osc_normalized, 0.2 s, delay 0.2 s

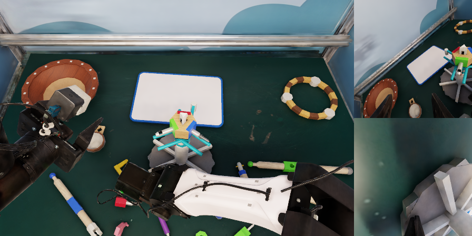R 231 21 29, 47 -3 -88, 88 -5 47, 0. L 263 170 320, 86 -42 -30, -51 -76 -40, 55. Camera 4 10 703, 54 -1 -84, -1 -100 1

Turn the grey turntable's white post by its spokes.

[-0.010, -0.060, 0.005, -0.003, -0.017, 0.220, 0.99, 0.000, 0.000, 0.000, 0.000, 0.000, 0.000, -0.14]
